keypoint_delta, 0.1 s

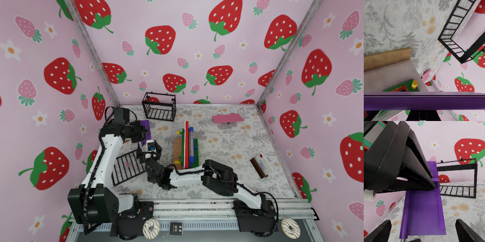R -179 677 388, -31 -3 95, 92 23 31, 80. L -183 644 442, 39 76 52, -17 -50 85, 6. Camera 878, 0 78 62, 100 0 0

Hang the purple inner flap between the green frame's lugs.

R502500494496498499504501502 L500500500501503495499498505
